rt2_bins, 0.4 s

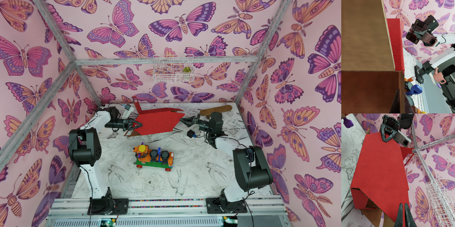R 380 -89 254, 37 93 -3, 30 -9 95, 4. L 378 151 215, 1 -99 -16, -73 -12 68, 3. Camera -107 -27 906, 63 0 -77, -1 -100 -1

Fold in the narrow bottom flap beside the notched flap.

0 128 128 128 127 129 128 241 128 128 128 128 128 128 255
